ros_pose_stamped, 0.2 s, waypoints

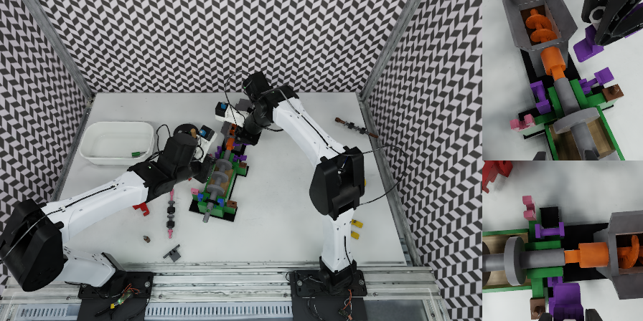R 400 -45 167, 16 44 -88, 95 -32 1, 19. L 327 43 160, 63 -45 -63, -57 -82 1, 22. Camera -119 -39 880, 52 -1 -85, -1 -100 1
right_pose: {position: {x: 0.4000, y: -0.0452, z: 0.1674}, orientation: {x: -0.787, y: -0.568, z: -0.200, w: 0.134}}
right_gripper: {position: 0.0188}
left_pose: {position: {x: 0.3271, y: 0.0428, z: 0.1597}, orientation: {x: 0.861, y: -0.268, z: 0.411, w: 0.136}}
left_gripper: {position: 0.0220}

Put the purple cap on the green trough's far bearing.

right_pose: {position: {x: 0.3953, y: -0.0280, z: 0.1463}, orientation: {x: -0.775, y: -0.593, z: -0.172, w: 0.132}}
right_gripper: {position: 0.0000}
left_pose: {position: {x: 0.3310, y: 0.0404, z: 0.1634}, orientation: {x: 0.832, y: -0.277, z: 0.454, w: 0.157}}
left_gripper: {position: 0.0217}
